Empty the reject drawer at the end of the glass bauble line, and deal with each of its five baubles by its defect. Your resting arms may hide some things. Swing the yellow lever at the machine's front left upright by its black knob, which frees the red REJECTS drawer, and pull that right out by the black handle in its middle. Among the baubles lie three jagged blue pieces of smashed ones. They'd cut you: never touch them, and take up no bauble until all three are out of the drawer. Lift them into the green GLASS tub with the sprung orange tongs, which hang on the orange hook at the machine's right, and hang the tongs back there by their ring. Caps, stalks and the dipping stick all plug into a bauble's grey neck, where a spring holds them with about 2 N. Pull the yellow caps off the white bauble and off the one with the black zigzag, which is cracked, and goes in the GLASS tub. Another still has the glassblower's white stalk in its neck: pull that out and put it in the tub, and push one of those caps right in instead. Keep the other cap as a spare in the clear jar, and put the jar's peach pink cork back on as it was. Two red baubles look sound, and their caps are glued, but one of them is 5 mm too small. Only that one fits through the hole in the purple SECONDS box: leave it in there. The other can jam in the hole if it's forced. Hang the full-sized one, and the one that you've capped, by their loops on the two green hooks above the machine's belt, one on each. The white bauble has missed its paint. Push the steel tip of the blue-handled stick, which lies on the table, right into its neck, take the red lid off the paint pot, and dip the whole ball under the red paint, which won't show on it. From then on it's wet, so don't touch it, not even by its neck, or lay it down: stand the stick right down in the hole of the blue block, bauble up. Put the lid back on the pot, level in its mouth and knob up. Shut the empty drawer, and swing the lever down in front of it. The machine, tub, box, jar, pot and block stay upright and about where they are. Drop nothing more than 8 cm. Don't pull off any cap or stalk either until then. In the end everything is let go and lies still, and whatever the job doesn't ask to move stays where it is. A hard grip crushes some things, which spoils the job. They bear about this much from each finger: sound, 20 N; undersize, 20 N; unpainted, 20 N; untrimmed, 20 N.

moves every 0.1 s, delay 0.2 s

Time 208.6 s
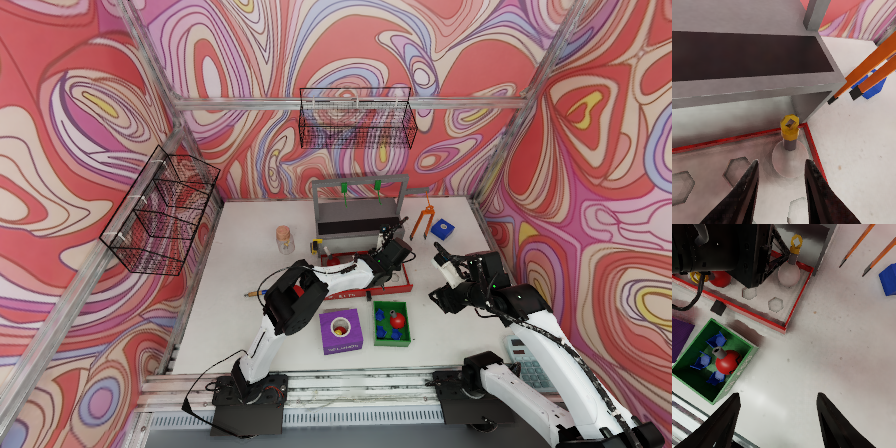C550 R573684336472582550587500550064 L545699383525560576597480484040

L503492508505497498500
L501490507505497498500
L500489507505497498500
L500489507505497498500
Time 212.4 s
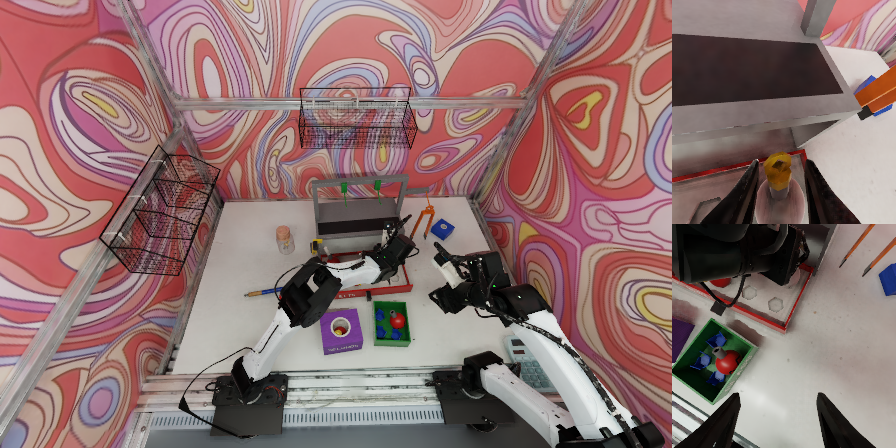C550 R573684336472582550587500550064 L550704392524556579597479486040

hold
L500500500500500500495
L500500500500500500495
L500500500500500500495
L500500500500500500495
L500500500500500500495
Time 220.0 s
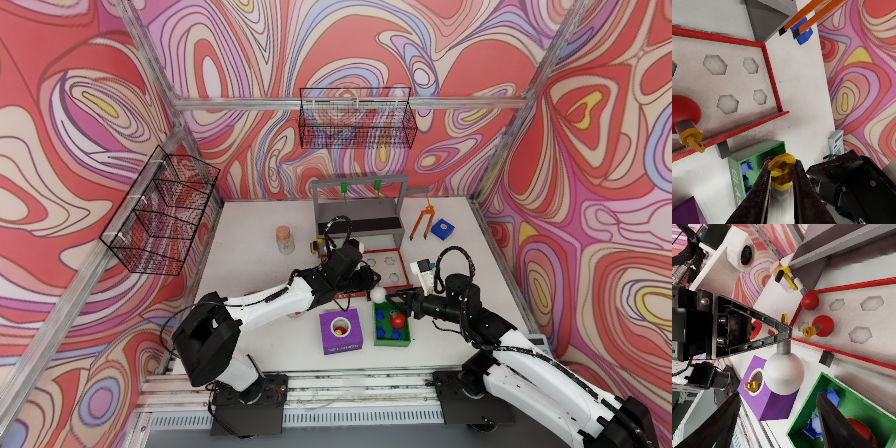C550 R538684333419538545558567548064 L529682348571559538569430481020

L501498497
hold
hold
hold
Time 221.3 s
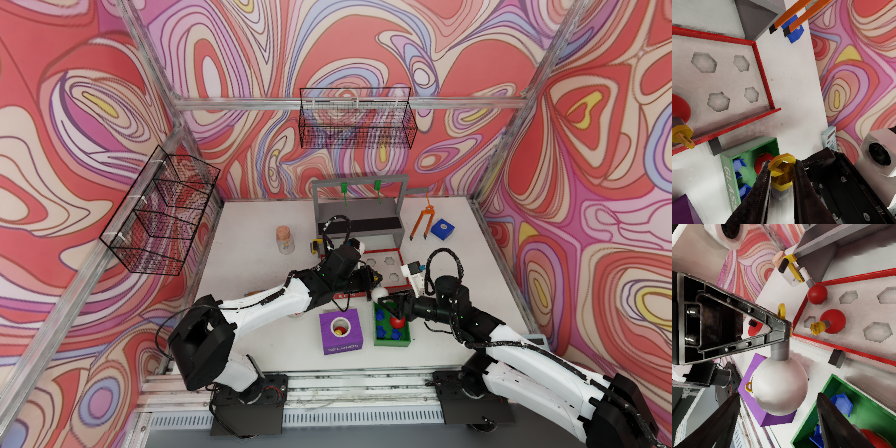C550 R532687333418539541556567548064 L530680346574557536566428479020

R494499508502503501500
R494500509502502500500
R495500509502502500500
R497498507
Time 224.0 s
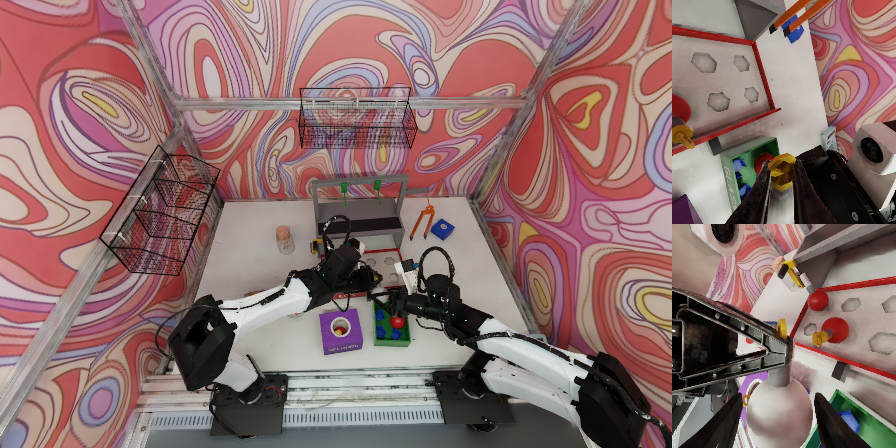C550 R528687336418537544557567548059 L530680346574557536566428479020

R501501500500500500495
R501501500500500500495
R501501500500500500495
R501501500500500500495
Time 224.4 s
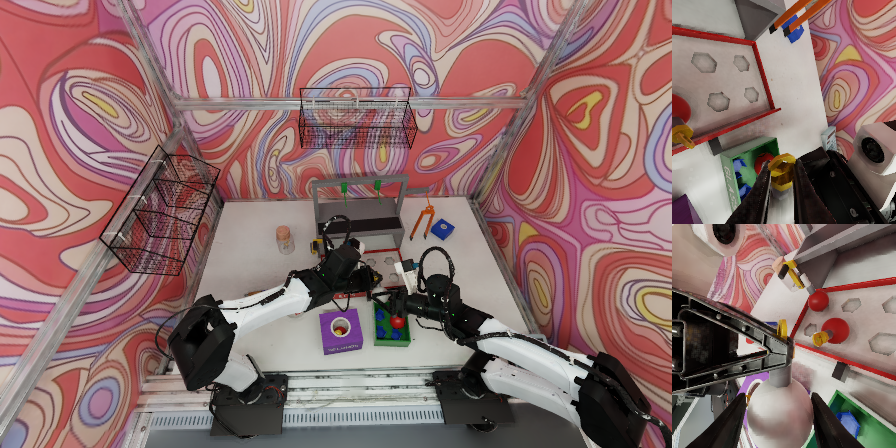C550 R528687336418537544557567549052 L530680346574557536566428479020

R500501500500500500495
hold
hold
R501501500500500500508
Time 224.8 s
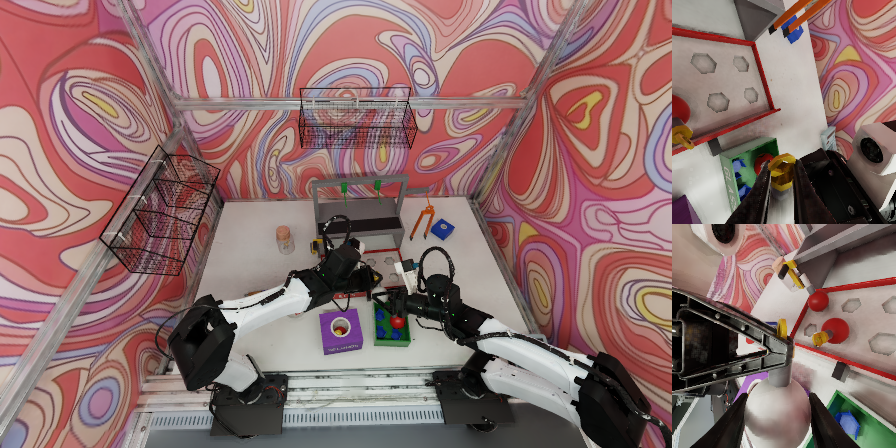C550 R528687336418537544557567549050 L530680346574556536566427479020

hold
hold
hold
hold
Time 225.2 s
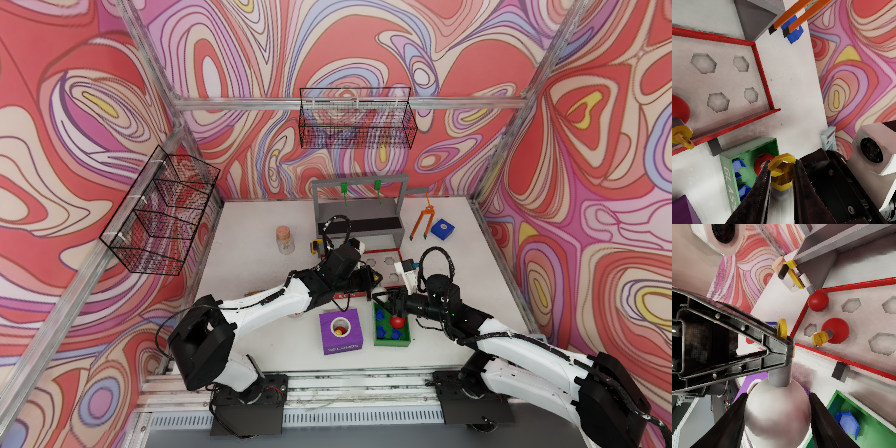C550 R528687336418537544556567549050 L530680346574556536566427479020

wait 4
L499498504
L499496508
L498493512
L498489517
L497484522
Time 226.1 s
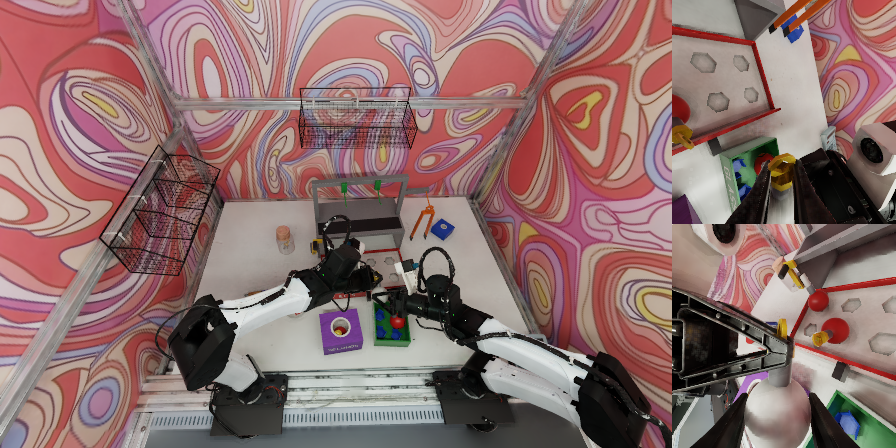C550 R528688336418537544556567549050 L530680346574557535565427479020

R499501498 L495481528
R499502498 L494482526503498500500
R499504496 L494484524504496499500
R499505495498498498500 L494485523506495499500
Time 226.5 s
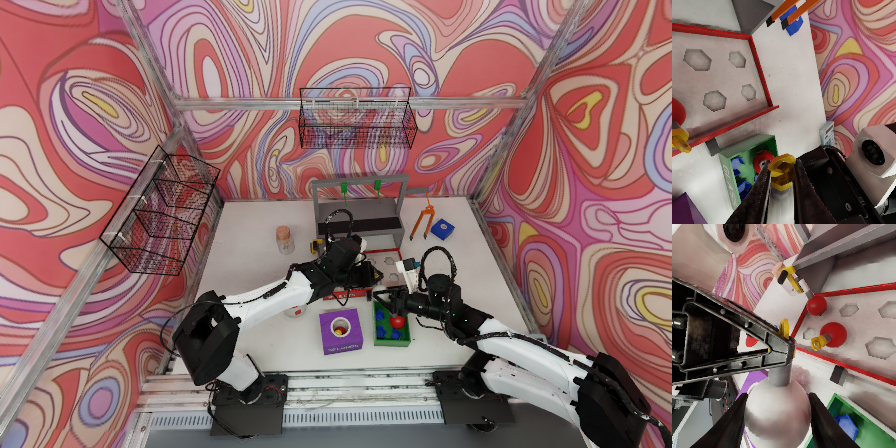C550 R529686337419535546557566549050 L531679348576559528565427479020

R499505495498498498500 L494485523506494499500
R499505495498499498500 L494485523507494499500
R499505496 L494484523507494499500
R499504496 L495484523507493499500
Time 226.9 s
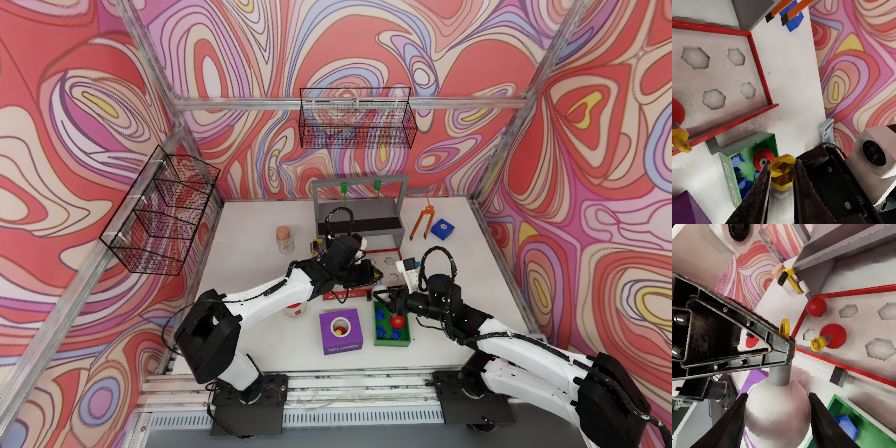C550 R529686337419535546557566549050 L531679348576560527565427479020

L499488513505496499500
R501495505502502501500 L506499494
R501492506503502502500 L507506487498505500500
R501492506503502502500 L506507487497505500500
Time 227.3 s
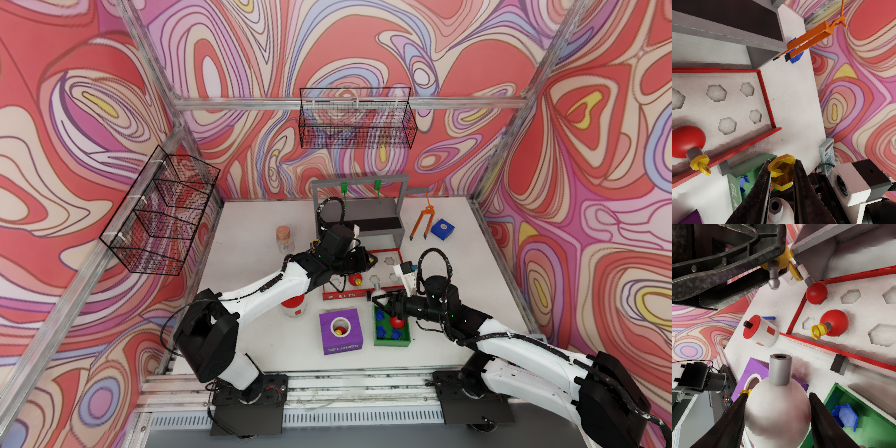C550 R528690334419540542558567547050 L527674358573556540566428481020

R500492506503502502500 L504507489497504500500
R500492505503501502500 L502507492498503501500
R500493505503501502500 L501506493498502501500
R500495504 L500506495
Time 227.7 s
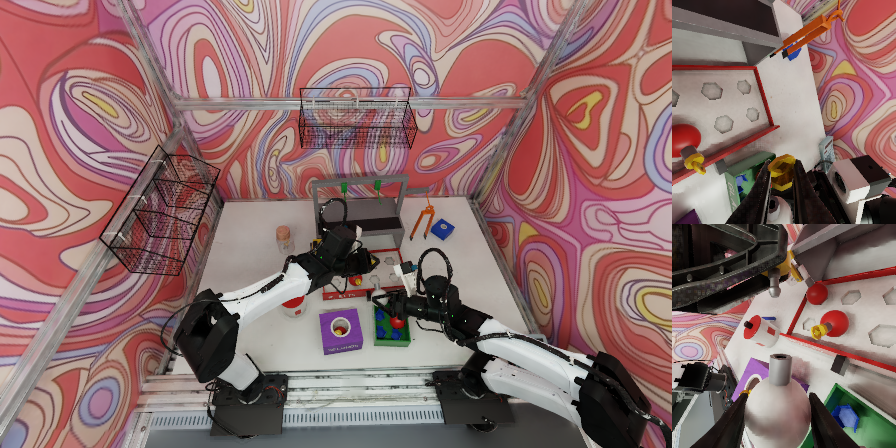C550 R528689334418539542557567548050 L528674356574556538566428479020

R500496503 L499505497
R500498502 L499503498
hold
hold
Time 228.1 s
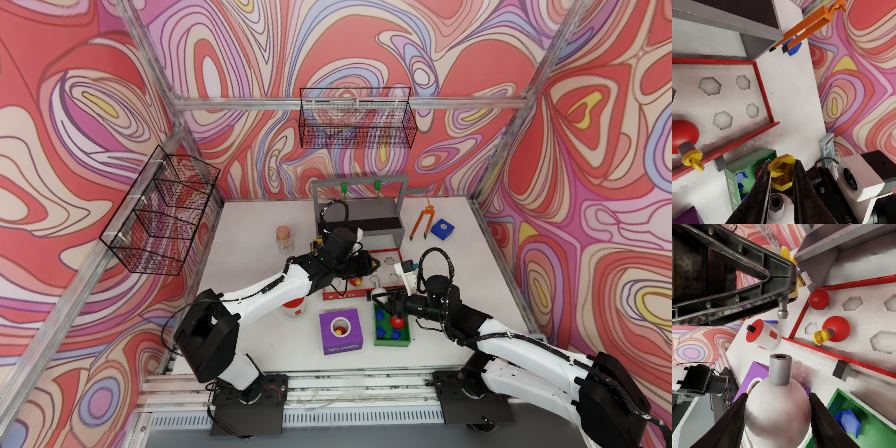C550 R528688335418537543556567549050 L529675355574557536566428479020

hold
L492502501501501504500
L485502503503502507500
L472502506506504513500
L463500509509505517500
L455496512512507520500
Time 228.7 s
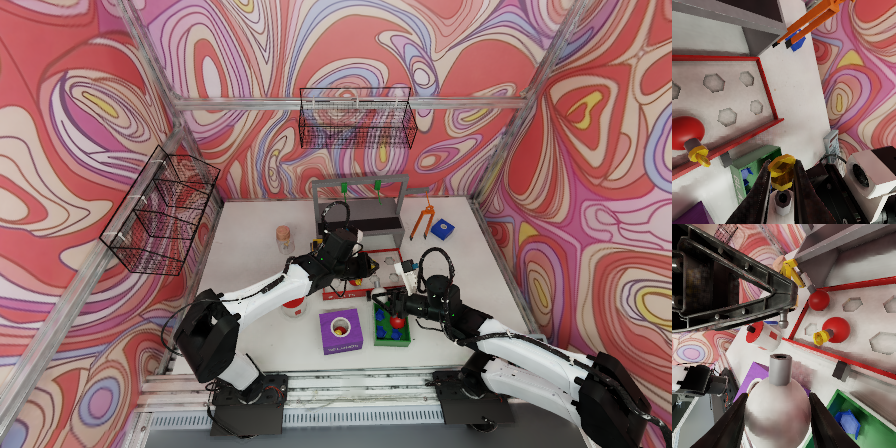C550 R528688335418537544556566549050 L526678354571561534570432476020

L453490512514508520500
L452489512515510521500
L451493511514510522500
L450498511513511523500
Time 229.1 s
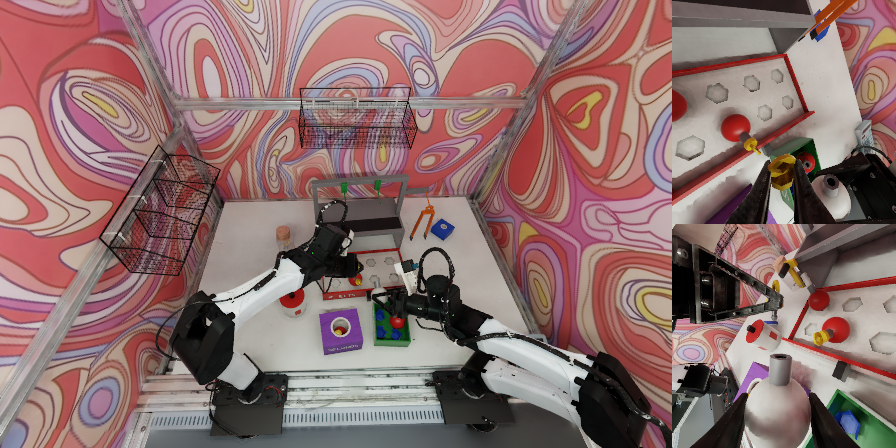C550 R528688335418537544556566549050 L514680356561572534579449466020

L449501511512512524500
L462497508509509518500
L463498509508510517500
L461500509508512517500
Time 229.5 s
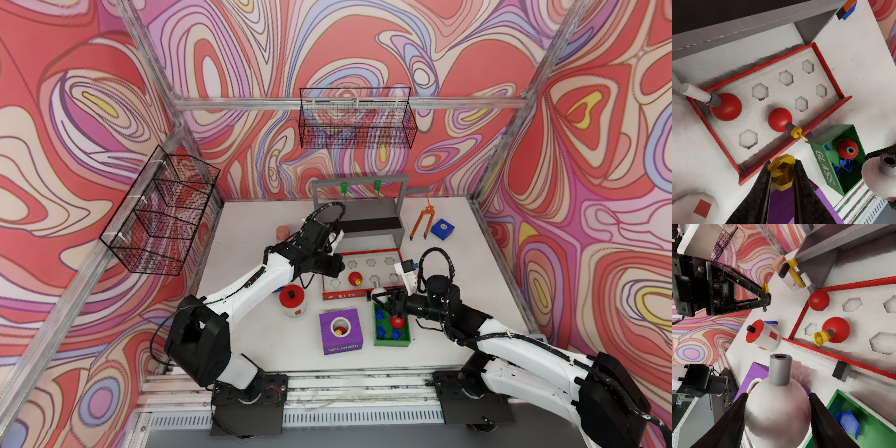C550 R528688335418537544556566549050 L500684359548581534584470454020

L466499510507509514500
L464502510505511515500
L462505509504512517500
L466504509503510515500
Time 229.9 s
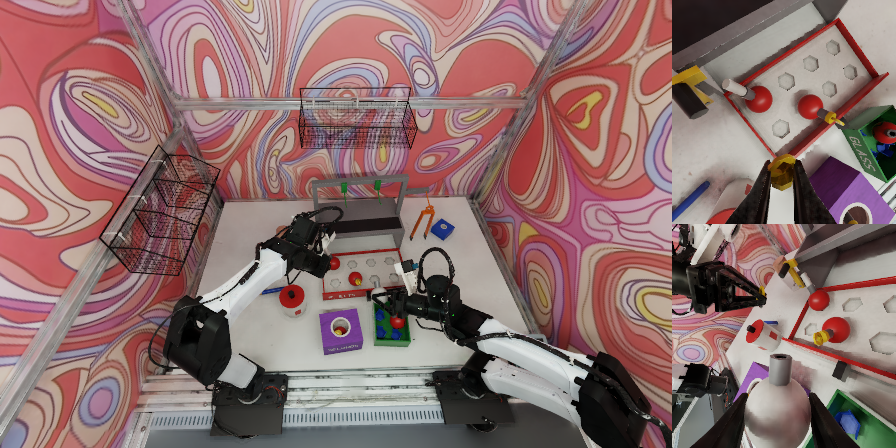C550 R528688335418537544556566549050 L491686360540585533581484444020

L463508509501512515500
L460510509500514516500
L464507509500512514500
L463509508499514514500
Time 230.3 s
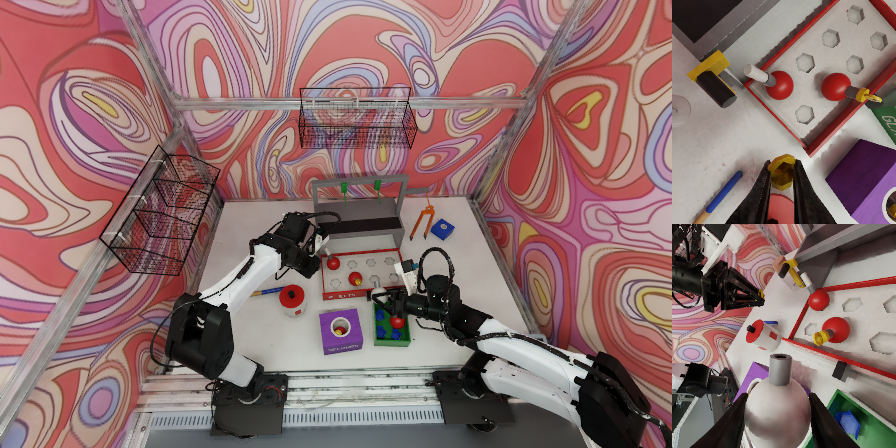C550 R528688335418537544556566549050 L480690363531590530576495435020

L462510507498516514500
L465508508498514512500
L463511507497515512500
L462513506496516512500
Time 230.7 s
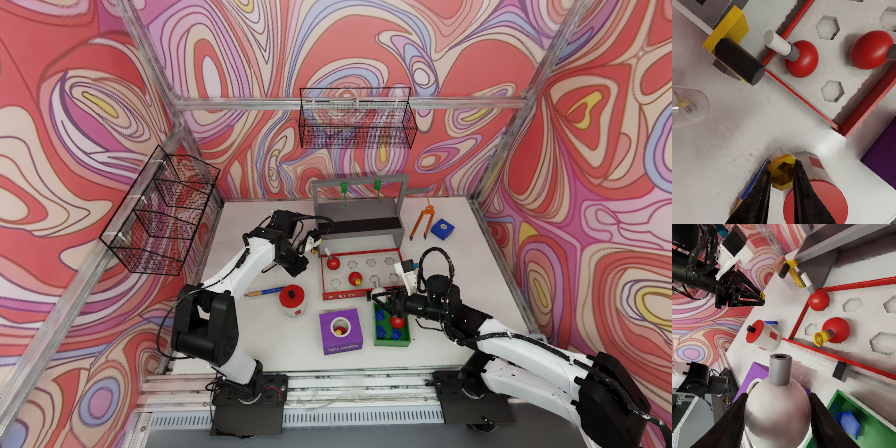C550 R528688335418537544556566549050 L470695365524594524567502426020

L463513506497515511500
L462516506495516510500
L462517505495517510500
L463517506494516509500
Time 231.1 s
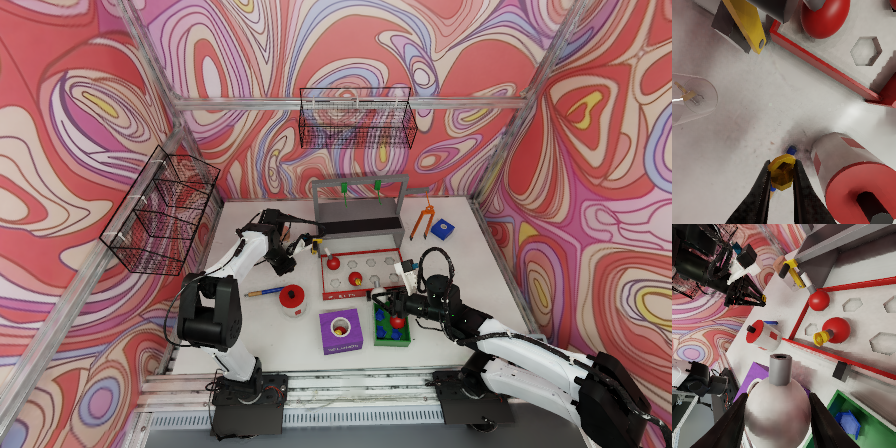C550 R528688335418537544556566549050 L460701367518597517555504417020

L462519504493517508500
L463518504493517508500
L465517503493516507500
L474511501495512506500
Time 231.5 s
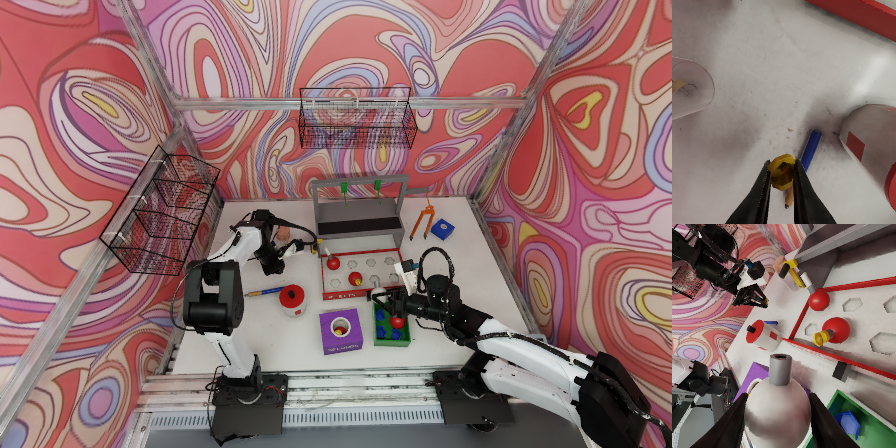C550 R528688335418537544556566549050 L451707369514599510543503410020

L481511499496509504500
L486511498496506504500
L486513499496504503500
L487513500497503503500
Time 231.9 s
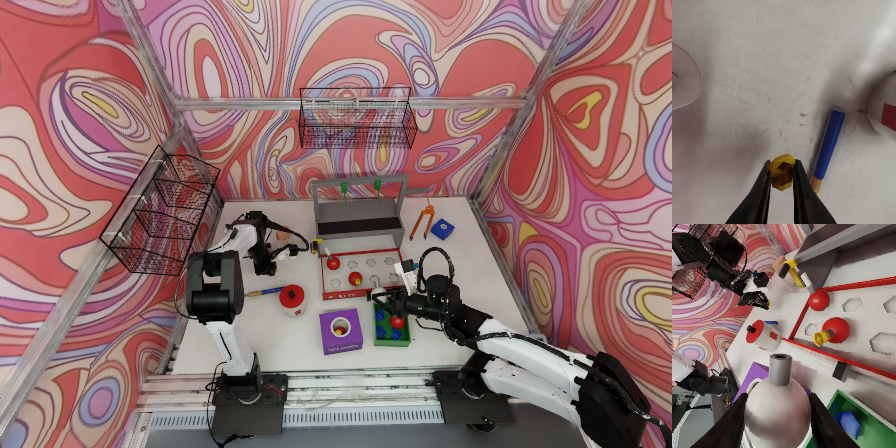C550 R528688335418537544556566549050 L444713370511599504531501405020

L488509500498502502500
L490508499
L492509498
L493511496497499502500
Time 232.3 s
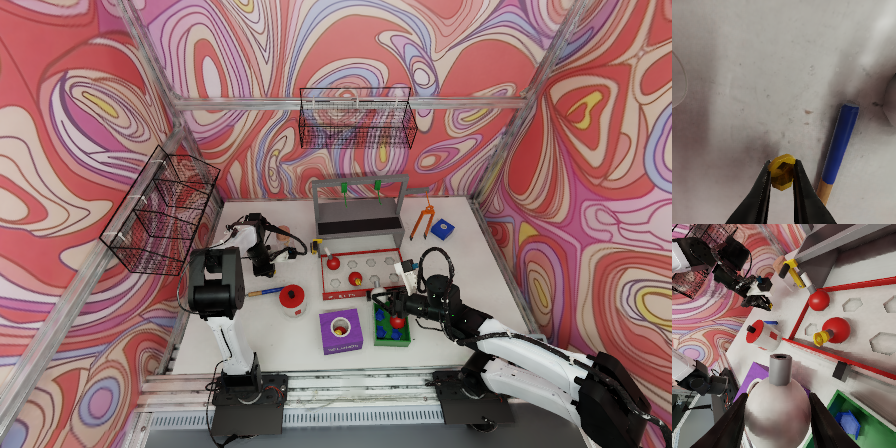C550 R528688335418537544556566549050 L442716371510599503527501404020

L494513494496498502500
L494513493496498501500
L494510493497498501500
L494507494497498501500
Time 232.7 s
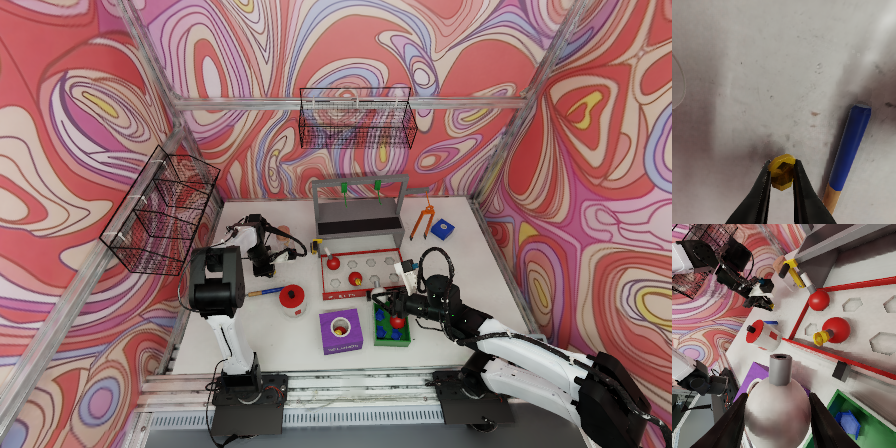C550 R528688335418537544556566549050 L442719372509600504526501404020

L494504495497498501500
L494503495497498501500
L494503494497498501500
L494503494496498501500
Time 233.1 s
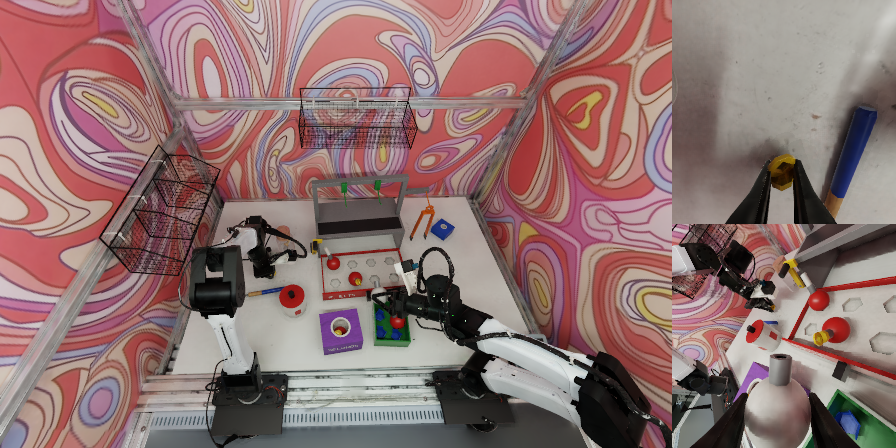C550 R528688335418537544556566549050 L442720372509600504526501404020

L495503494496498501500
L497502494497499501500
L499500496
L500498498
